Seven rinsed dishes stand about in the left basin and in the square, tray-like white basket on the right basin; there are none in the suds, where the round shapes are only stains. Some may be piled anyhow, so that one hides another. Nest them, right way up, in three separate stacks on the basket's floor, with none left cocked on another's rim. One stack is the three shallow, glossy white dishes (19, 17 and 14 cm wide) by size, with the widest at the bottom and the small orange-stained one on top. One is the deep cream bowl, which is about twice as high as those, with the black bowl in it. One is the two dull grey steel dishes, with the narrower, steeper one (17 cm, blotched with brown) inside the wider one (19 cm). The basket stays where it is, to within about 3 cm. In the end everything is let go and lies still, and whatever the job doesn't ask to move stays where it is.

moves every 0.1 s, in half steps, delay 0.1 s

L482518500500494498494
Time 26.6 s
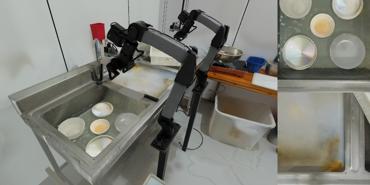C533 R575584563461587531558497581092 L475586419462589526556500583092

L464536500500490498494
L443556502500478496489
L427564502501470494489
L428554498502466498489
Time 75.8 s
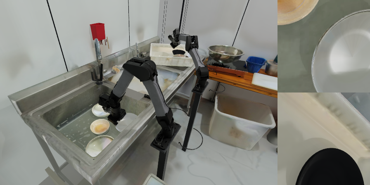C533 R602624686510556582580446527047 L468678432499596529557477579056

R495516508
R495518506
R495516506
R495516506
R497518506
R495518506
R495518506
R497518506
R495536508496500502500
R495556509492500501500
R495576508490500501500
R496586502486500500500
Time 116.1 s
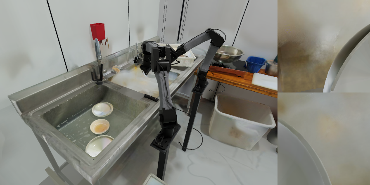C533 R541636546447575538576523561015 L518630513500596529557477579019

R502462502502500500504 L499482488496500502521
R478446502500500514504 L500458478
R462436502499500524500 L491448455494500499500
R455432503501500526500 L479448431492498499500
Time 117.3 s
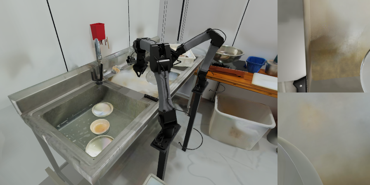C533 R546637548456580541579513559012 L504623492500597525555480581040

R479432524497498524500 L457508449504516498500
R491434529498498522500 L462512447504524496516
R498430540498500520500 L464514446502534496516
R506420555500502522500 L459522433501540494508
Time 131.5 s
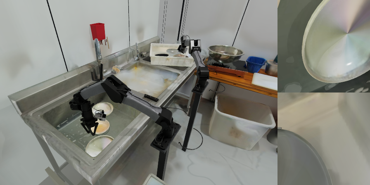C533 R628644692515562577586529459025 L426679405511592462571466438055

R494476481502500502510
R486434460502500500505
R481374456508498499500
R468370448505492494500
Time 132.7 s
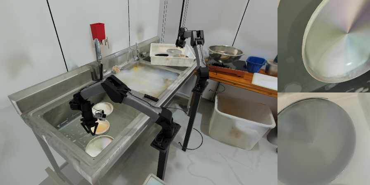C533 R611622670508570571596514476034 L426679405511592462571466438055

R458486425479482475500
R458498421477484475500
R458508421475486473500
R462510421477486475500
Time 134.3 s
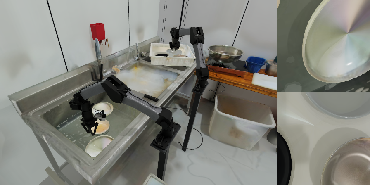C533 R593625646511580558599489497034 L426679405510592462571466438055

R505502509506506501500
R507504507504506500500
R508502505504506500500
R508500505504506500500
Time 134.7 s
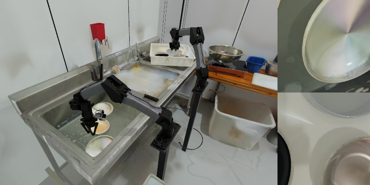C533 R593625646511580559599489497034 L426679405510592462571466438055

R508500505504506500500
R508498505504506500500
R508498505504506500500
R508498505504506500500
R508498505504506500500
R508498505504506500500
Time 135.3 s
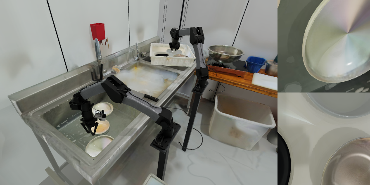C533 R593625647511580559599489497034 L426679405510592462571466438055

R508498505
R506496505
R504496502
R504498500
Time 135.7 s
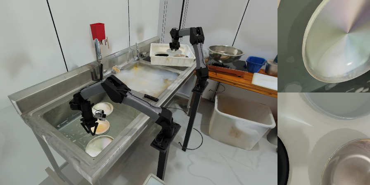C533 R593625647512579560599488496034 L426679405510592462571466438055

hold
hold
hold
hold
R502516500
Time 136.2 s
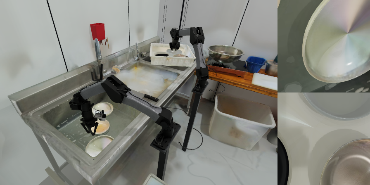C533 R593625647512579560599489495034 L426679405510592462571466438055

R500532500
R500552502
R500560504
R497552508
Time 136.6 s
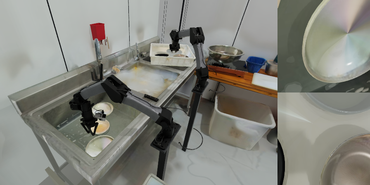C533 R594631646512580559599489495034 L426679405510592462571466438055

R497544510
R497540512
R497540510
R497540508
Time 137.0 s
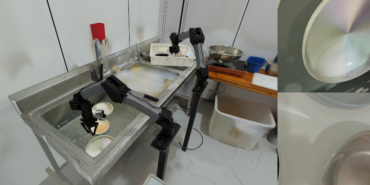C533 R594636646512579561599489494034 L426679405510592462571466438055

R497538506
R497542506
R500546504
R500550502
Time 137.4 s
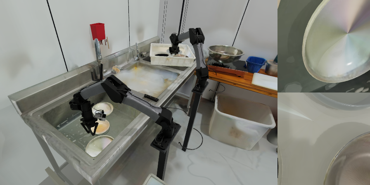C533 R593636647511577562599490494034 L426679405510592462571466438055

R500554500494500497500
R500550500492500497500
R500544502492500497500
R500542502492500497500
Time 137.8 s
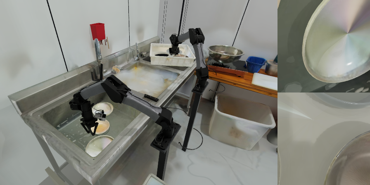C533 R593638647511577563599490494034 L426679405510592462571466438055

R500542502492500497500
R500542502492500497500
R500542502492500497500
R500542502492500497500
R500540502492500497500
R500530502
R500510502
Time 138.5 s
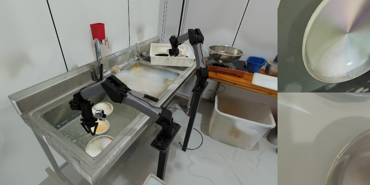C533 R594643646512579560599489494034 L426679405510592462571466438055

R500498504
R498496504
R498496504
R498496504
R500496504
R500496504
R500496504
R500496504
R498496504
R498496504
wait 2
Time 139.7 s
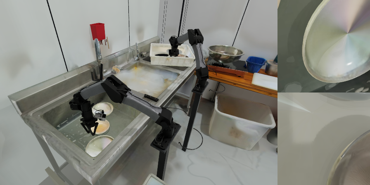C533 R593643647512579560599489494034 L426679405510592462571466438055

hold
R500502500500500500494
R500500498500500500494
R500502498500500500489
R500502498500500500489
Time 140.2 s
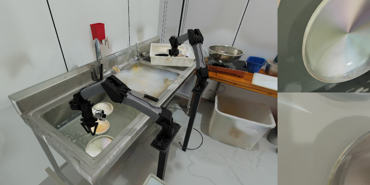C533 R593643647512579560599489494025 L426679405510592462571466438055

R502500498500500500489
R502500498500500500489
R500502498500500500491
R500502498500498500493
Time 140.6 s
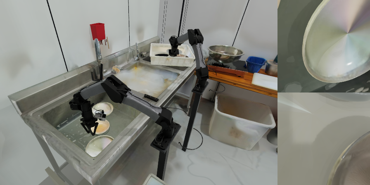C533 R593643647512579560599489494007 L426679405510592462571466438055

R500500498500498500495
hold
R498502498
hold
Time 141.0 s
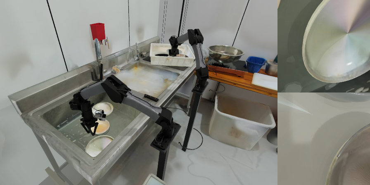C533 R593643647512579560599489494003 L426679405510592462571466438055

R498502498500498500504
R496502498
R496502498
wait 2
R500478498
R500452498
R500412498
R498374498
R497352510504492498500
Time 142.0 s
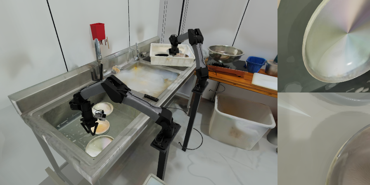C533 R593636649512579561599489494003 L426679405510592462571466438055

R498346514504488496500
R499382530505478492500
R493428544503470488500
R497482548498466486500
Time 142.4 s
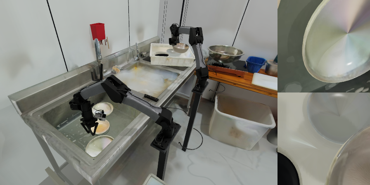C533 R590610657508571570600490498003 L426679405510592462571466438055

R498512558498464484500
R495506566504460484500
R492486557509462489500
R487470563519460492500
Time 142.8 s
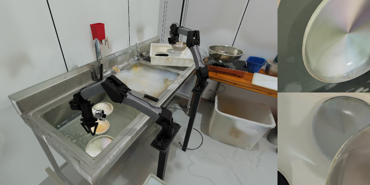C533 R590615668503571571598484512003 L426679405510592462571466438055

R486464569527458493500
R483466583537456496500
R480468592545456497500
R478486590544456499500
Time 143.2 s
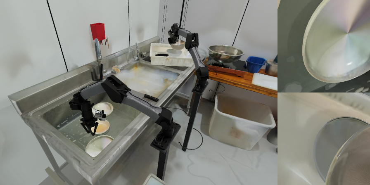C533 R590616677493565576594480526003 L426679405510592462571466438055

R477492582542458499500
R477486566538464500500
R479488546528472499500
R481488530522478498500
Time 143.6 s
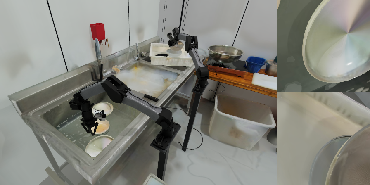C533 R588623685483558580590477536003 L426679405510592462571466438055

R483488522516482500500
R488488519514484500500
R490490517512486501500
R492486515512488501500
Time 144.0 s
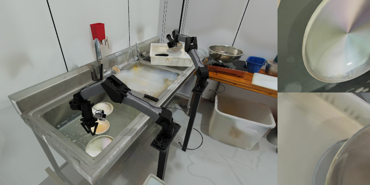C533 R587628686480558579588476540003 L426679405510592462571466438055

R494478515514490502500
R496474516514490502500
R496478516512490501500
R496484516512492501500
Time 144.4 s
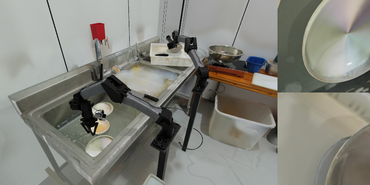C533 R587630686480559578588476541003 L426679405510592462571466438055

R496480516512492501500
R494472513512492501500
R494464513514492502500
R494462513514492502500
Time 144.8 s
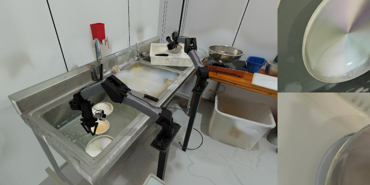C533 R587632686480560577588476541003 L426679405510592462571466438055

R496462514514492502500
R496462514514492502500
R494462513514492502500
R496462514514492502500
R496462514514492502500
R494462513514492502500
R494462513514492502500
R496462514514492502500
R494462513514492502500
R498470520514496504500 L498516502
R499476524512502503500 L498532502
R501488526509508505500 L496556502502500502500
R504498521506512505500 L498574500
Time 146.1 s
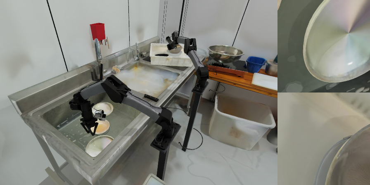C533 R586632689480558579588476540003 L425679406509592462572468438056

R505502511502512504500 L504580498500500500500
R503500506502508502500 L517588496
R501496506504506502500 L521588494499500492500
R499490506508502503500 L519582492499498492500
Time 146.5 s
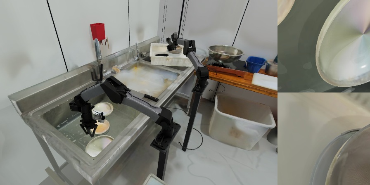C533 R588637689484560578591478536003 L423685406505593463573471438056

R499492506508502501500 L519574492499498492500
R500494504508500501500 L521566492497500492500
R500484500508500503500 L521560492497500492500
R499490494 L521556492499498492500
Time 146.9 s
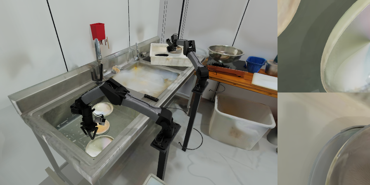C533 R588639690485558580591477534003 L423689406505593463573472438056

R497494490 L523556492497498492500
R497500488 L523558492497498492500
R497500488 L523554492497500492500
R495500487 L523550492497500492500
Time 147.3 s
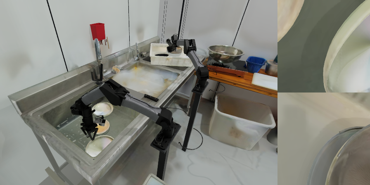C533 R589639690485556581591476533003 L423691406505593463573472438056

R495500489 L523546492497500492500
R497500488 L525544491497498490500
R497500488 L525544491497498490500
R497500488 L525544491497498490500
R495500487 L525542491497498490500
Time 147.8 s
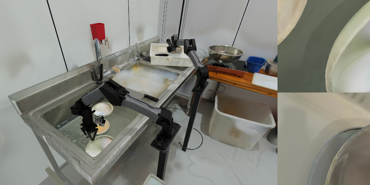C533 R589639690485556582591476533003 L422692407504593464573472438056

R495500487 L525542493497500490500
R495500487 L525542493497500490500
R497500488 L525542491497498492500
R497500488 L525542493497498490500
R497500488 L525542493497498490500
R497500488 L525542493497500490500
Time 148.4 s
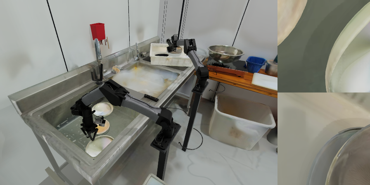C533 R589639690485556582591476533003 L422692407504593464573472438056

R497500488 L525540493497500492500
R497500488 L523540492497500492500
R497500488 L525540491497498490500
R497500490 L523538491497498492500
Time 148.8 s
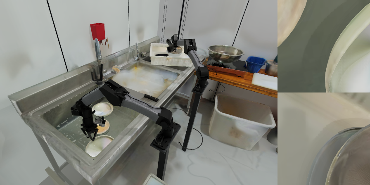C533 R589639690485556582591476533003 L422692406505593464573472438056

R497500492 L523538492497498492500
R497500492 L523538492497500492500
R499500492 L523538492497500490500
R499500492 L523538492497500490500
R499500492 L523538492497498492500
R497500492 L523538492497498492500
R497500492 L523538492497498490500
R497500492 L523538492497500490500
R497500492 L523538492497500490500
R497500492 L523536492497500492500
R500500500500500500500 L500500500500500500500
hold
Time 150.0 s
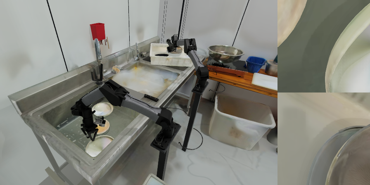C533 R589639690485556582591476533003 L423693406505593464573472438056

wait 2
L506512497498500498500
L519530494499500494500
L525538493497498490500
L525538491497498490500
L523536492497500492500
L523536492497500492500
L523536492497498490500
L523536491497498490500
L523536492497498492500
L523536492497498492500
L523536492497500492500
L523536492497500492500
L523536492497500492500
L523536492497498492500
L523536492497498492500
L523534492497498492500
L521530492497500492500
L521530492497500492500
L521530492499500492500
L521530492497498492500
L519530494497498492500
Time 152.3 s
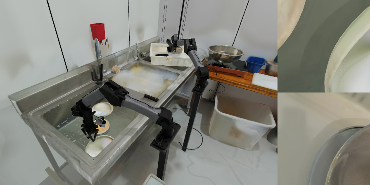C533 R589639690485556582591476533003 L423693406505593463573471438056

L519528494499498494500
L517526494499500494500
L515522496499500494500
L515520496499500494500
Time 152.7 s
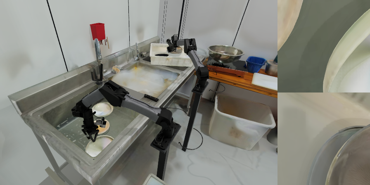C533 R589639690485556582591476533003 L424694406506593463572471438056

L515520496499498494500
L515520496
L515520496499498494500
L515520496499500494500
L515520496
L515520496
L515520496
L513518495
L515518496
L515520496
L513518495
L513518495
L513518495
L513518495
L513518495
L513516495
L508510497
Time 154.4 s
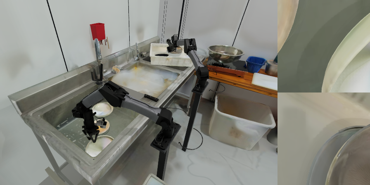C533 R589639690485556582591476533003 L425696406508592463572469438056

L504504498
L504502498
L504502498
L504502498
L504502498
L504502498
L504502498
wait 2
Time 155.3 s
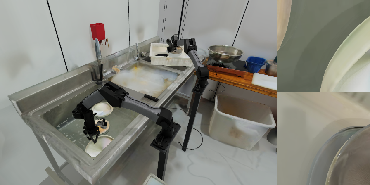C533 R589639690485556582591476533003 L426697405508592462572468438056

hold
hold
hold
R500500500500500500515 L498498502500500502494
R500500500500500500515 L498498502500500500494
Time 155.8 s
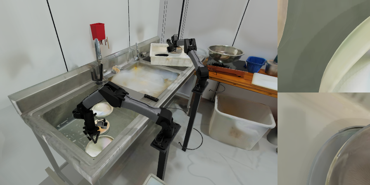C533 R589639689485556582591476533007 L426697405509592462572468438053

R500500500500500500510 L498498502500498502489
R500496502 L496498502500500502489
R500494504 L496498502500500502489
R500492504 L496498502500500502489
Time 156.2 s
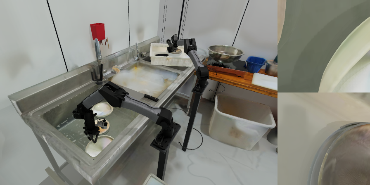C533 R589640689485557581591476533017 L426697405509592462572468438038

R498492504 L496498502500500502489
R498492504 L496496502500498502489
R499492506 L496498502500498502489
R499492506 L496498502500500502489
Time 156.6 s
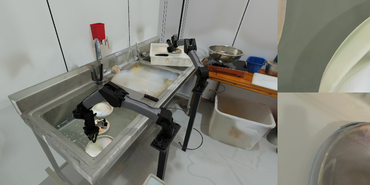C533 R589640689485557581591476533017 L426697405509592462572468438020

R500492504 L496496502500500502489
R500492504 L496496502500500502491
R499492506 L498496502500500500494
R500494504 L500496500500500500495
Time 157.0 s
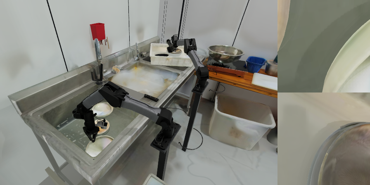C533 R589640689485557581591476533017 L425697405508592462572468438006

R498492504 L500496500500500500495
R498492504 L500496500500500500495
R499492506 L500496500500500500495
R503470492504500500513 L495470506500500500504
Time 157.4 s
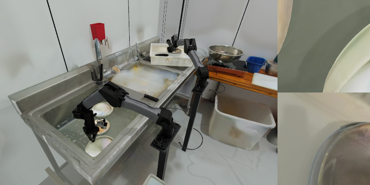C533 R589640689485557581591476533017 L425697406508592462572469438006

R504446480504500500513 L491446511
R503414454502500502506 L484402520
R499382436 L479362528
R488378424504498504500 L497350528496492496500
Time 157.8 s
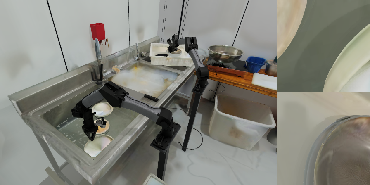C533 R591637682486561578591477534029 L421691407505593464573472438006

R478386423503498506500 L525358531495484493500
R469414420501496506500 L553372532495480487500
R473456439 L558396523496482485500
R473478435492498503500 L553388526497478494500
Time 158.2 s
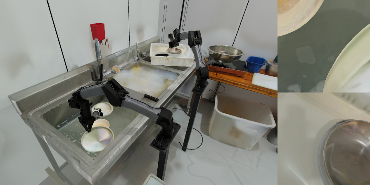C533 R588622670484561578591480535029 L423679413509593465577471443006

R475480431489498505500 L547378527500474502500
R473474415487498505500 L549364534501470508500
R475462431495498506500 L541368531503476510500
R473456433495498506532 L543372531505476511500
